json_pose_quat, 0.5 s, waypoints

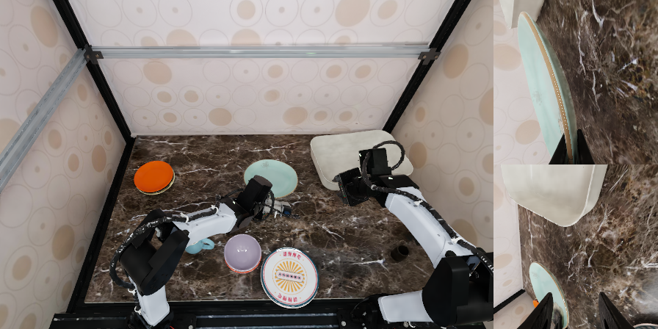R 366 -242 171, 55 22 -81, -75 -30 -59, 44. L 373 -2 113, 68 -34 -65, -61 22 -76, 8. Camera -116 67 894, 62 -2 -78, -2 -100 1
{"right": {"position": [0.366, -0.242, 0.171], "rotation": [0.259, -0.788, 0.532, -0.174], "gripper": 0.044}, "left": {"position": [0.373, -0.002, 0.113], "rotation": [0.209, -0.506, 0.753, -0.364], "gripper": 0.008}}

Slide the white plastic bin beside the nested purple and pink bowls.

{"right": {"position": [0.397, -0.326, 0.134], "rotation": [0.087, -0.770, 0.604, -0.186], "gripper": 0.045}, "left": {"position": [0.408, 0.035, 0.157], "rotation": [0.295, -0.600, 0.660, -0.344], "gripper": 0.000}}
